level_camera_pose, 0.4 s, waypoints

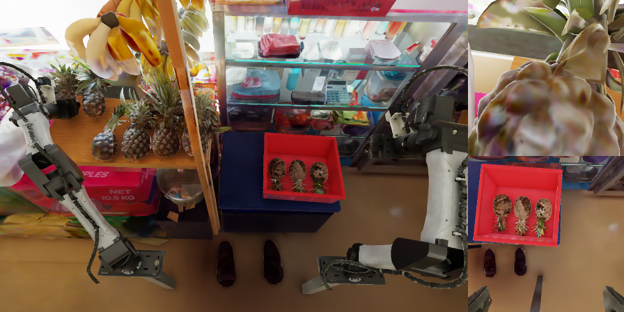R 440 616 424, 1 87 49, 100 -1 0, 93. L -658 719 701, -6 59 81, 99 -5 11, 92. Camera 1555, 0 84 55, 100 0 0
R610654356501587549600499500093 L336680425494559581599495511092

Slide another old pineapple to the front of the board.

L335680425494559581599495511089
